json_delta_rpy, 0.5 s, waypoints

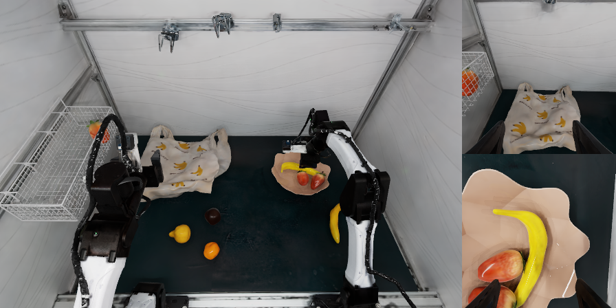R 513 -233 128, 29 17 -94, 95 -15 27, 77. L 293 297 408, 98 2 -18, 2 -100 0, 71. Camera -128 74 902, 65 -1 -76, -1 -100 1

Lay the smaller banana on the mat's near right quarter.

{"right": {"position": {"x": 25.5, "y": 2.6, "z": -66.7}, "rotation": {"roll": -3.2, "pitch": -1.2, "yaw": -3.3}, "grip": 0.57}, "left": {"position": {"x": 0.1, "y": 0.0, "z": -0.3}, "rotation": {"roll": 0.0, "pitch": 0.1, "yaw": 0.0}}}
